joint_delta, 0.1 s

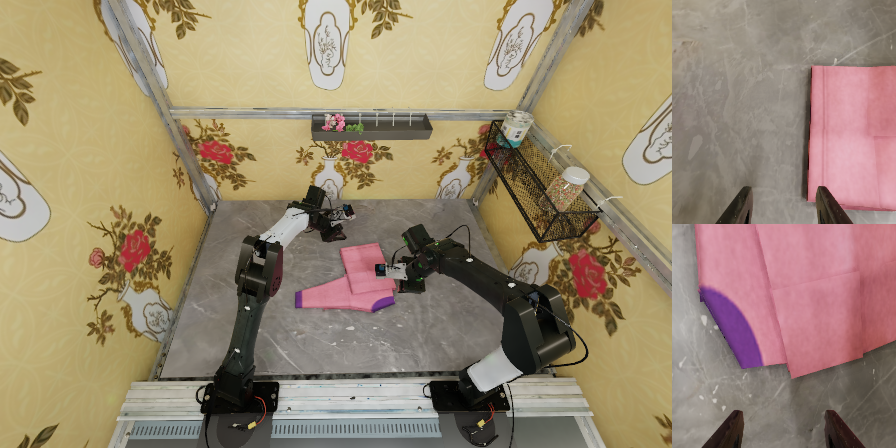R joints 23 90 64 -49 -10 -64, 294 -154 91, 16 25 -96, 99 -6 15, 50. L joints -21 137 118 -41 33 47, 507 27 79, 20 -65 -73, -97 -26 -4, 40. Camera -122 50 877, 64 0 -77, -1 -100 0

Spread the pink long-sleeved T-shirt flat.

R518538544426456410498 L498517524449547538501
